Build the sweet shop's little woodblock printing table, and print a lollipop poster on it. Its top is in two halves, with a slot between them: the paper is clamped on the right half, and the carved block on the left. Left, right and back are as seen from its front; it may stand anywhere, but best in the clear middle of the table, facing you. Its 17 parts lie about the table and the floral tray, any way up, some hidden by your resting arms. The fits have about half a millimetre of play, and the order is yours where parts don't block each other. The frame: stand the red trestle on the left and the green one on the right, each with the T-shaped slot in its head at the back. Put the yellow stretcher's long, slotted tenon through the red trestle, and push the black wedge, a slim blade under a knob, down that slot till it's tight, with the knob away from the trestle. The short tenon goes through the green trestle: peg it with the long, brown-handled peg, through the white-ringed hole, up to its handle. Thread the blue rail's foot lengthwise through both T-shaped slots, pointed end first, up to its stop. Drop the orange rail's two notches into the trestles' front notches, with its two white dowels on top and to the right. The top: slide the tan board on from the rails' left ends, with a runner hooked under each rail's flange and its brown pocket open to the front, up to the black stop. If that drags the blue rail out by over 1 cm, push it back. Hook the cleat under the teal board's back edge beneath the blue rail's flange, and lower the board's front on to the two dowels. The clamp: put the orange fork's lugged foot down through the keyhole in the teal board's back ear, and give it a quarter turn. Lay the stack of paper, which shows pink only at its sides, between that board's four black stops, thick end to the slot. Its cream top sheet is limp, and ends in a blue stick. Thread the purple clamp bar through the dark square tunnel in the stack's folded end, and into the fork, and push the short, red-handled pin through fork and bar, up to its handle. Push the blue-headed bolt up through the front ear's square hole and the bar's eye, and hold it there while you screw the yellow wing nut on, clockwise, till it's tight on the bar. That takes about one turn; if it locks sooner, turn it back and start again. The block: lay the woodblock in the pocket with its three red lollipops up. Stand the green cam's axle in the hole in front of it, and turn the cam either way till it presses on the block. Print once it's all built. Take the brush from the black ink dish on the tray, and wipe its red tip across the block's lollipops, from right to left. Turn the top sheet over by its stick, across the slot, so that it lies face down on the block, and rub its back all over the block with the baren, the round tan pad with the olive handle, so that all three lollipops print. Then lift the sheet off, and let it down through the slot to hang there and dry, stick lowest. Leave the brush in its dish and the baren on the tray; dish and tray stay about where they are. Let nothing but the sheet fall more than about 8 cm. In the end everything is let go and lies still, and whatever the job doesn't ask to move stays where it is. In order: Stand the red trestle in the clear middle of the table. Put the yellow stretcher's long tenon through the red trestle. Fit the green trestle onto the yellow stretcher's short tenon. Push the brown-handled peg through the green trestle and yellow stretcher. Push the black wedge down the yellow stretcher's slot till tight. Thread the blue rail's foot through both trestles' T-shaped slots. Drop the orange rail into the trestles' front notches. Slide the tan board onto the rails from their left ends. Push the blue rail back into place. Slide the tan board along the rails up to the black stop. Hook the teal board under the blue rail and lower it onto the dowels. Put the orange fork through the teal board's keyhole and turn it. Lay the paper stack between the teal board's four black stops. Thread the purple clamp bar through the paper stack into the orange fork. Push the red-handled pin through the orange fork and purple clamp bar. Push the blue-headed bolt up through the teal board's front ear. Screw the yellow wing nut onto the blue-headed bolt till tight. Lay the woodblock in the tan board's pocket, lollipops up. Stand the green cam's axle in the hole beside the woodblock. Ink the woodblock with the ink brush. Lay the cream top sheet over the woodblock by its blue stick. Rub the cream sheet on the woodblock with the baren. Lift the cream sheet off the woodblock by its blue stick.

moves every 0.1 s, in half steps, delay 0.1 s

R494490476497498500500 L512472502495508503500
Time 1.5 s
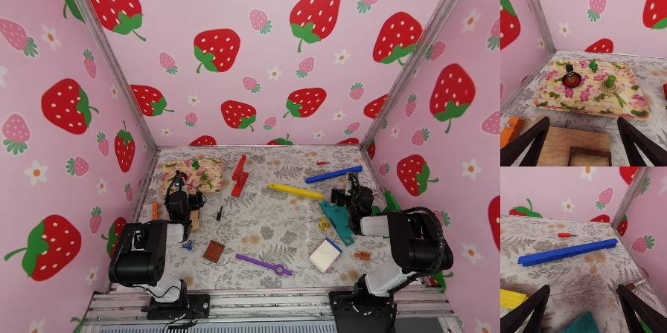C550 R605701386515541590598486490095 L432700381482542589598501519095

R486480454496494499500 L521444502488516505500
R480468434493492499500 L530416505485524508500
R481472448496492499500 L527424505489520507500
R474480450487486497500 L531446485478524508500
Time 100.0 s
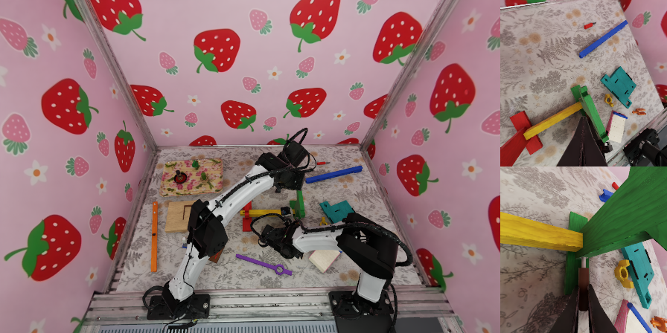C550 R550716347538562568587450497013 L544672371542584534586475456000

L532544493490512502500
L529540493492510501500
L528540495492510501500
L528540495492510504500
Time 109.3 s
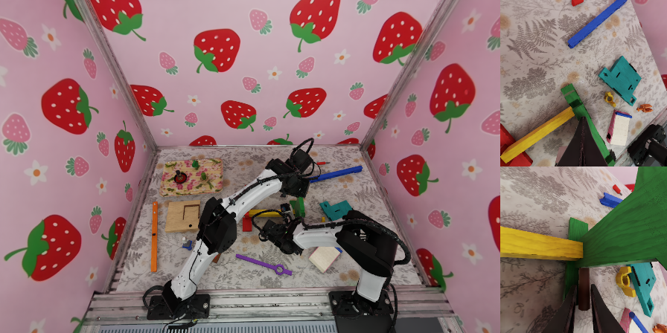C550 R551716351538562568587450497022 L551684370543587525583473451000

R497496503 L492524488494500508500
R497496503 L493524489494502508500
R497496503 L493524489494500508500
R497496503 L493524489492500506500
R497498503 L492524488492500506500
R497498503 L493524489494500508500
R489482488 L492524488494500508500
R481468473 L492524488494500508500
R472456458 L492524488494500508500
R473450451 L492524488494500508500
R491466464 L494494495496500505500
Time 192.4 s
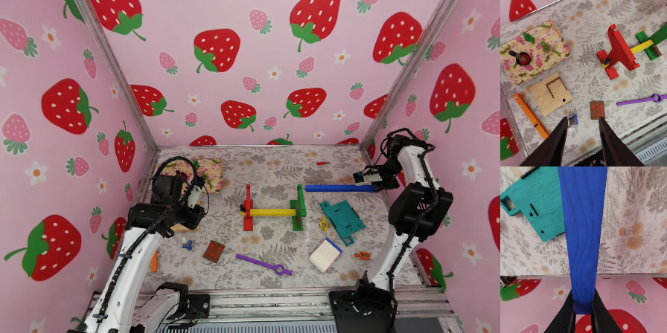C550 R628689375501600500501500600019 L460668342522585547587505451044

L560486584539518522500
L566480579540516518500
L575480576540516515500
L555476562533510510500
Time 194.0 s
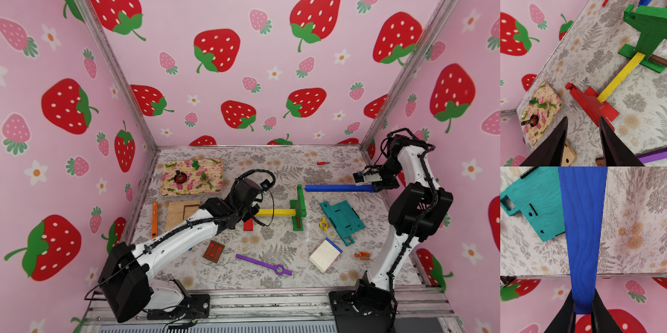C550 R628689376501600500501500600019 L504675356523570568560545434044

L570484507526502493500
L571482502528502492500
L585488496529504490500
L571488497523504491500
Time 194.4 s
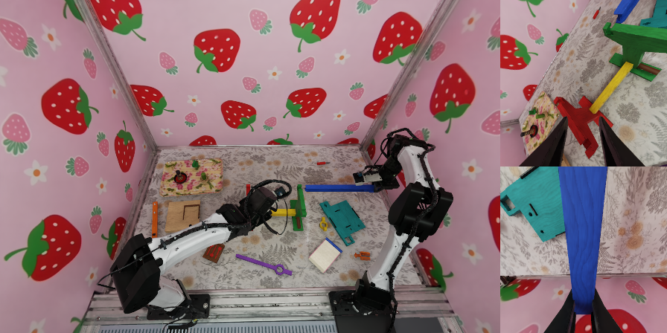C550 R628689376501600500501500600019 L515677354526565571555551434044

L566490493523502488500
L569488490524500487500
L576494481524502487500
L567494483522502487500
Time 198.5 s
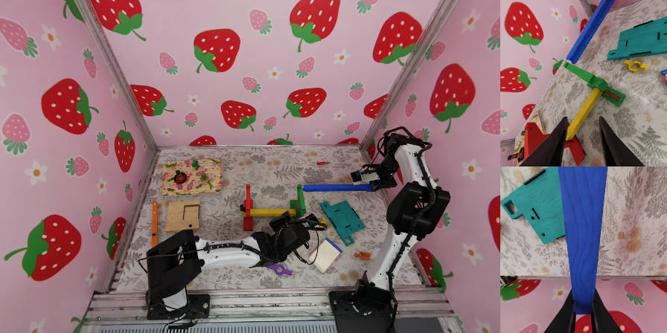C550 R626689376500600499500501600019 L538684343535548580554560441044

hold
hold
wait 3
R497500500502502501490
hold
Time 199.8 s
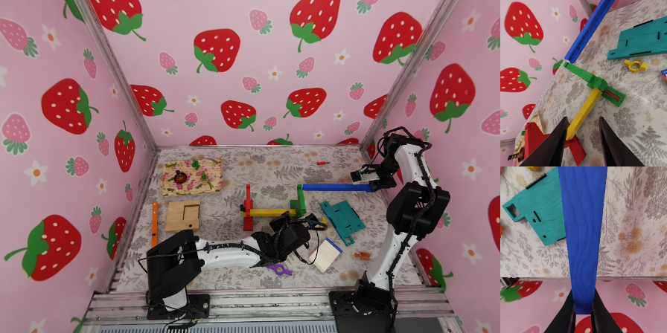C550 R625689376499600498501502600019 L538684343535549580554560441044

R483498501
R482496503
R482492503
R482492503
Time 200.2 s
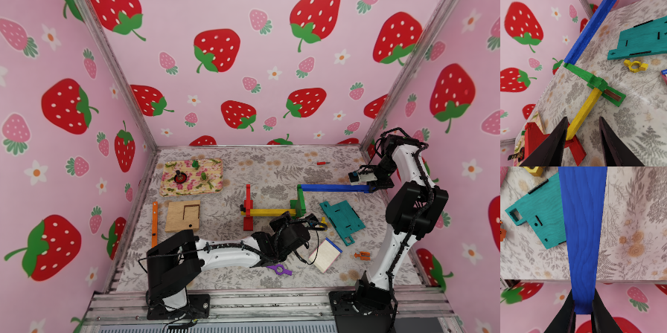C550 R623690375498600497501503600019 L538684343535549580554560441044

R482490503
R487486502505498494490
R493486502505498494490
R496488502504498493490
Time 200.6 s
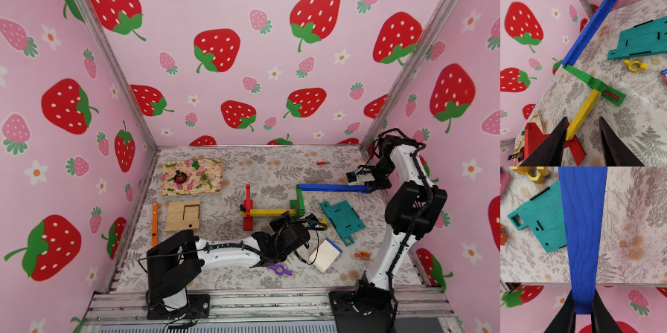C550 R621691376497600497501503600019 L538684343535549580554560440044

R496488502502498494490
R496488502504498493490
R496486502504498493490
R499488502504498495490
R500492500
R504498498
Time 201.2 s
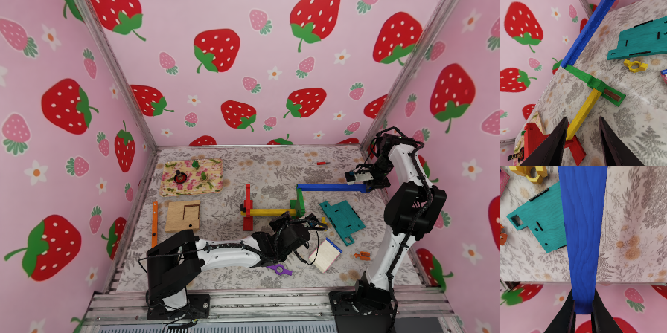C550 R620689376499600498500502600019 L538684343535549580554560440044

R505498497
R505498497
R505498497
R504498498
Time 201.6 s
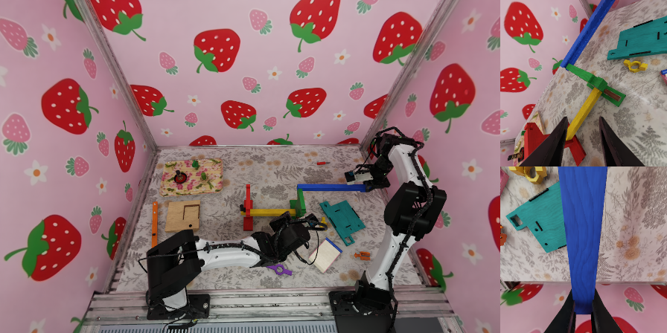C550 R620689376499600498500502600019 L538684343535549580554560440044

hold
L487478518490492494494
L476454538479484488494
L464450546472476484500
L448458550466470482500
L436480535462468486500
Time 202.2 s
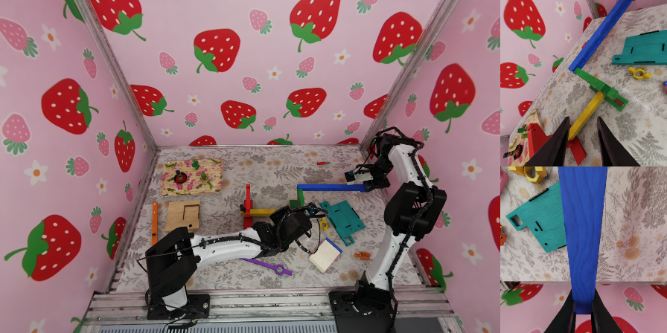C550 R620689376499600498500502600019 L537677350532554578563549440039

L434490526459468486500
L434492520461466488500
L433494517462464486500
L432500513461464488500
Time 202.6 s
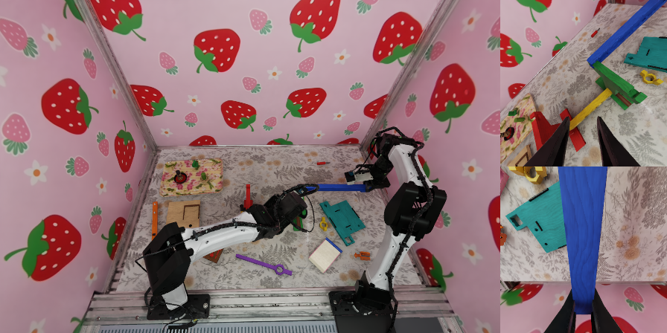C550 R620689376499600498500502600019 L529674355524566572576534444039

L429504510461464488500
L428508508461462491500
L430512506462460492500
L432516500462460492500
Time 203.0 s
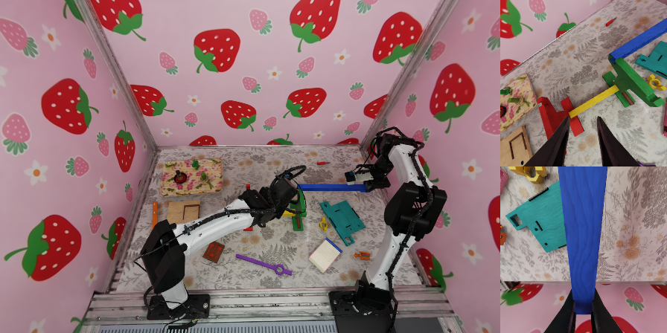C550 R620689376499600498501502600019 L520672358517575564587519454039

L430520499461460493500
L430524496463458495500
L431520495463458495500
L434522491464460496500
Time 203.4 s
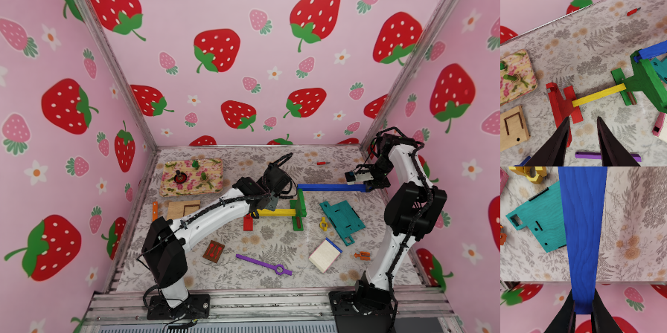C550 R620689376499600498501502600019 L512673359510584554595507470039

L438522493467462496500
L448522490473468498500
L457522490476474501500
L464522490480480502500
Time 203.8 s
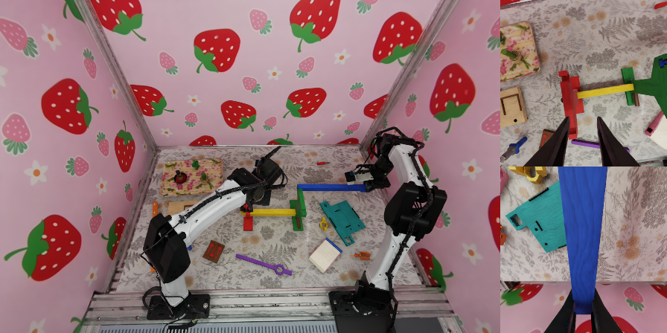C550 R620689376499600498500502600019 L506675360505590544599501485039

L467522496483482501500
L467520499485482503500
L469520500485482503500
L470518498487484502500
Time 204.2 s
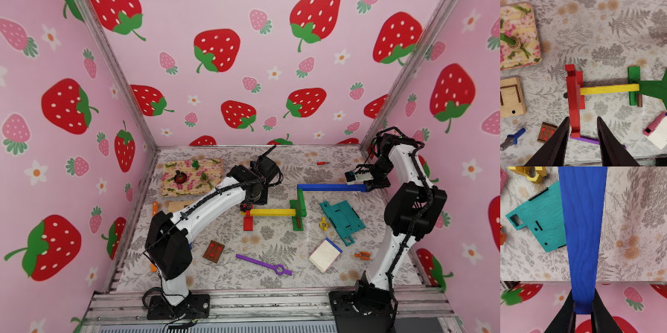C550 R620689376499600499500501600019 L503677360503592538600500493039

L473516495489488504500
L475512495492490504500
L480510496493494505500
L481510497493494505500
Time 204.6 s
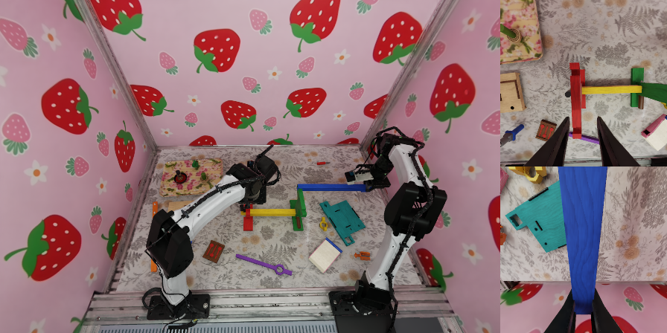C550 R620689376499600499500501600019 L502678360502593536600499497039

L481510497493496505500
L481508497495496503500
L484504497496496505500
L490504497
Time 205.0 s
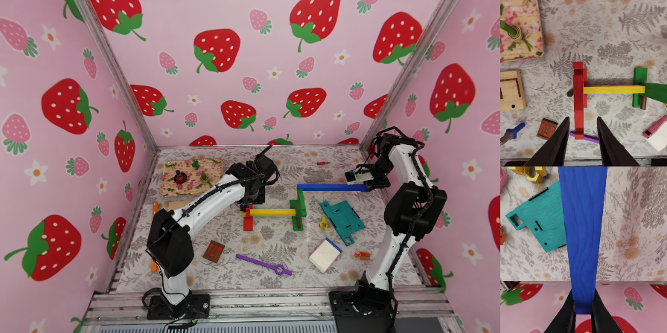C550 R620689376499600499500501600019 L501679360500594535600500498039

L495502496
hold
hold
hold
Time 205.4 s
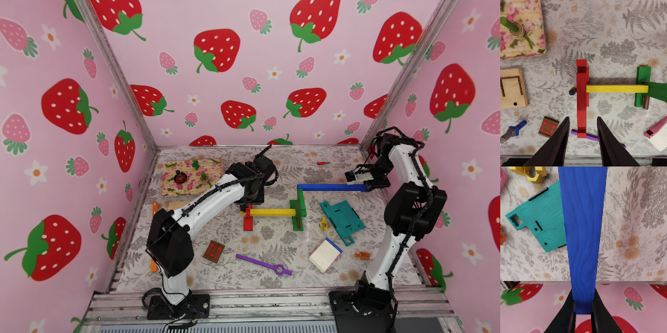C550 R620689376499600499500501600019 L500679359499594533600501499039

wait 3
L501518508
L498532514
L500538516
L497544516
L497540516
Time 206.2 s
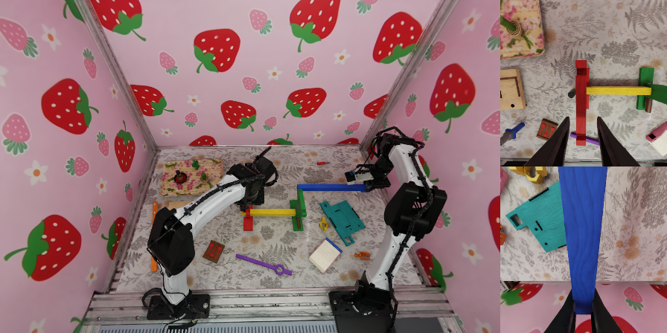C550 R620689376499600499500501600019 L500683361499594533600501500039

L498534514
L498530514
L501526511
L499526510
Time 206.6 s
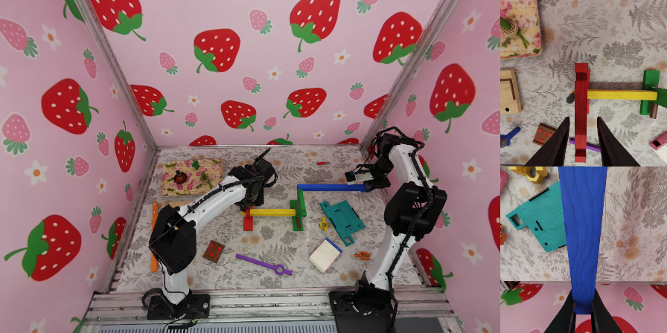C550 R620689376499600499500501600019 L500686362499594534600501500039

L498528509
L496528507
L496526507
L496520505
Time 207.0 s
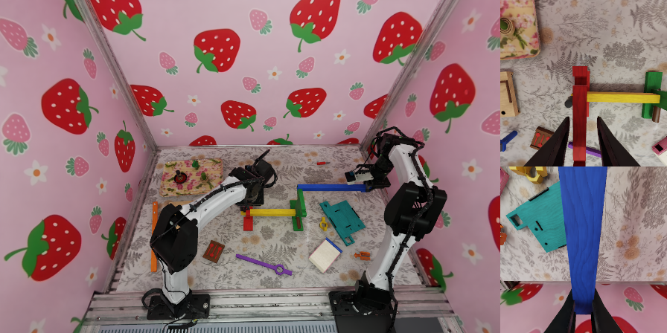C550 R620689376499600498500502600019 L500689363499594534600501500039

L497516503
L496514502
L497514500
L496514499
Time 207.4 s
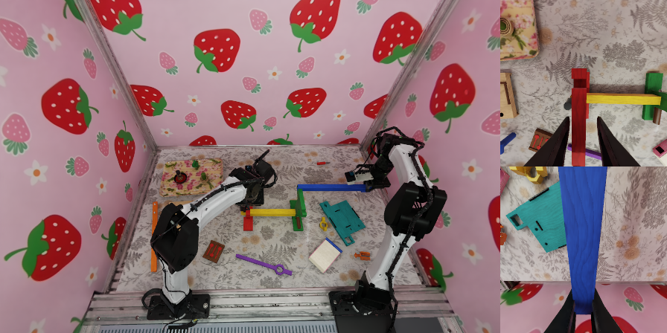C550 R620689376499600498500502600019 L500689364499594535600501500039

L496514499
L496510499
L499504502
hold
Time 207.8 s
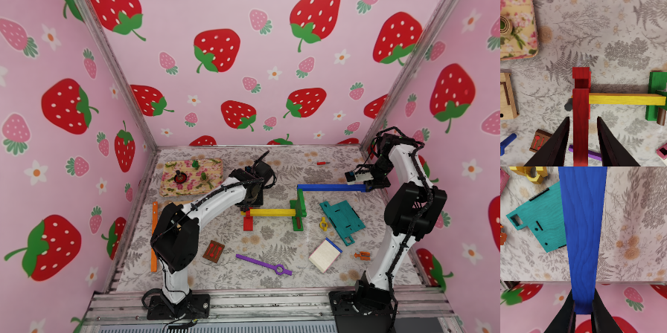C550 R620689376499600498500502600019 L500691364499594534600502499039

hold
hold
hold
L500502497498502499461
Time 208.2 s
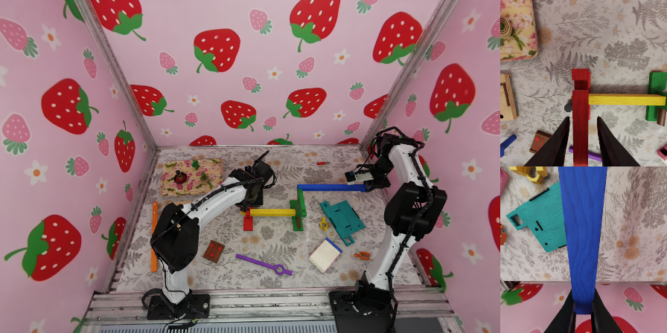C550 R620689376499600498500502600019 L500691364499594534600502499039

L500502497498502499461
L501500498500500497485
L501500498500500497485
L501500498500500497485
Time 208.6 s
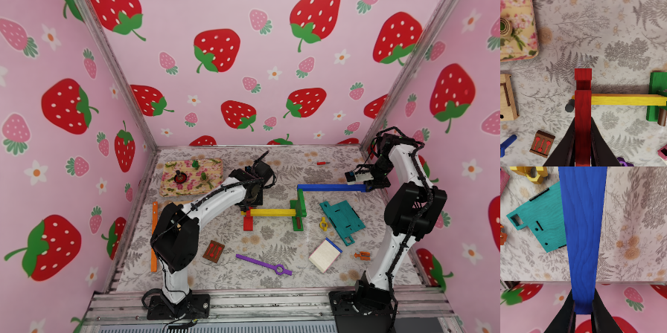C550 R620689376499600498500502600019 L499691364499594534600502499016

hold
hold
hold
hold
hold
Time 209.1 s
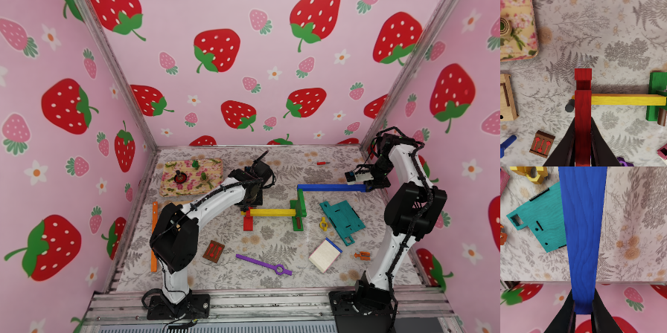C550 R620689376499600498500502600019 L499691364499594534600501499016

L501512490496502502490
L500522484492502504490
R487500502 L500522484492502504490
R475500502 L500522484491502505490
R465500502 L500522484491502505490
R455500501 L499522486491502505490
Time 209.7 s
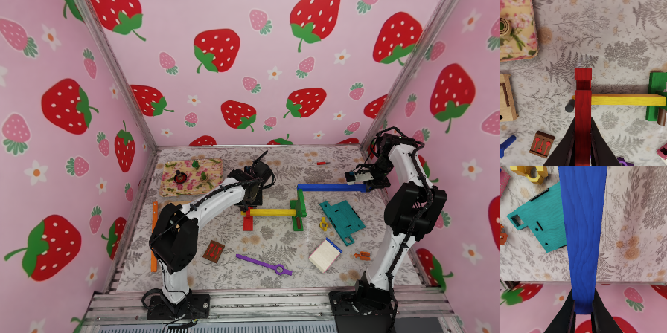C550 R619689376499600498500502600019 L499691364500594534600501499016

R452502501 L499522486491502505490
R452504501 L499522486491502505490
R452506501 L499520486492502504490
R452506501 L498520487492500504490
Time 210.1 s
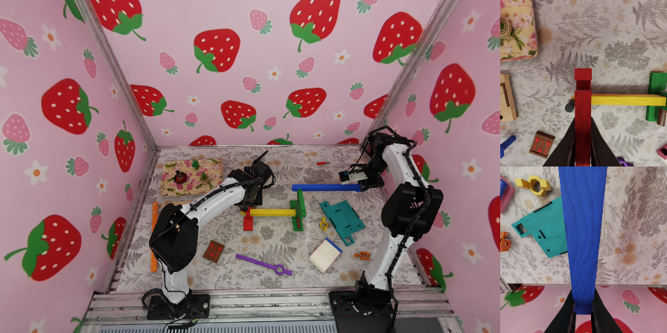C550 R613688376500600498500502600019 L499691364500594534600501499016

R453506503 L496520489492500504490
R452506504 L496520489492500504490
R465506504 L498520490492500504490
R465506504 L498520490492500504490
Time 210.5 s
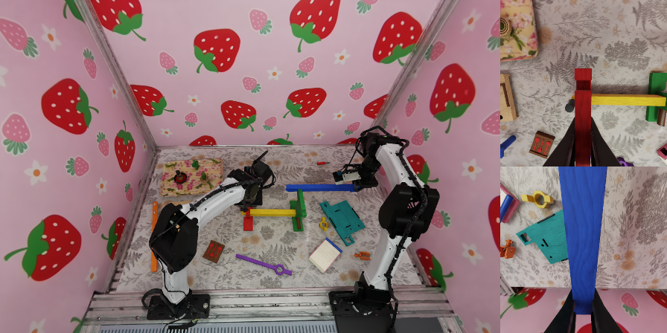C550 R607688376500600498500502600019 L499691364500594534600501499016

R468506504 L498520490492500504490
R468506504 L498520490492500504490
R473506504 L498520490492500504490
R473506504 L498520490492500504490
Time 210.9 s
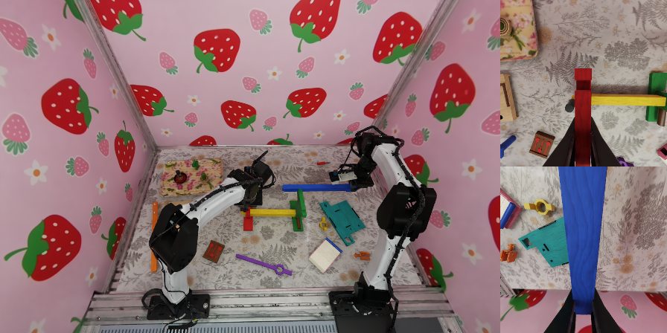C550 R604688376500600497500503600019 L499691364500594534600501499016

R473506504 L498520490492500504490
R469506505 L498520490492500504490
R469506505502500501490 L498520490492500504490
R475506505 L498520490492500504490
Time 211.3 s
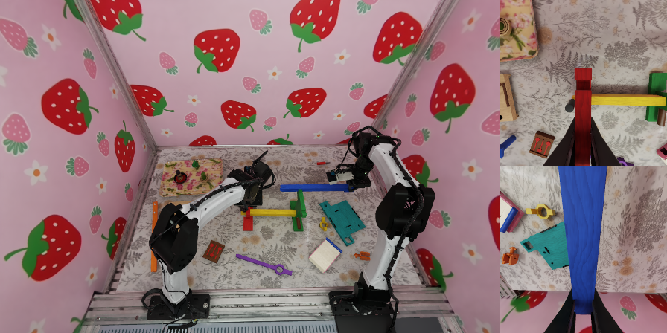C550 R602688376500600497499503600019 L499691364500594534600501499016

R481506505 L498520490492500504490
R486506504 L498520490492500504490
R489506504 L498520490492500504490
R489506504 L498520490492500504490
